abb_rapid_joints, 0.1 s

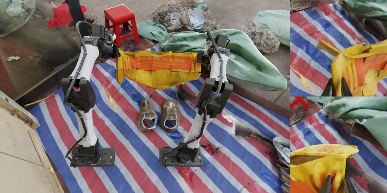R joints -20 116 111 -44 -19 -6, 522 -360 375, 69 11 -71, -4 -98 -19, 18. L joints -5 119 123 -56 22 -5, 523 124 400, 54 -42 -73, -23 -91 35, 12. Camera -182 -25 1020, 55 -1 -83, 0 -100 1
T_ROB_R: MoveAbsJ [-20.0,115.9,110.5,-44.5,-19.4,-6.1], vmax, fine, tool0;
T_ROB_R: g_MoveTo 18.0;
T_ROB_L: MoveAbsJ [-4.6,119.1,122.5,-56.0,22.4,-5.0], vmax, fine, tool0;
T_ROB_L: g_MoveTo 11.6;

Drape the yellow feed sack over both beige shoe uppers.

T_ROB_R: MoveAbsJ [-20.0,115.9,108.4,-43.7,-18.5,-6.2], vmax, fine, tool0;
T_ROB_R: g_MoveTo 0.0;
T_ROB_L: MoveAbsJ [-4.5,118.7,119.6,-54.4,22.3,-4.9], vmax, fine, tool0;
T_ROB_L: g_MoveTo 0.0;
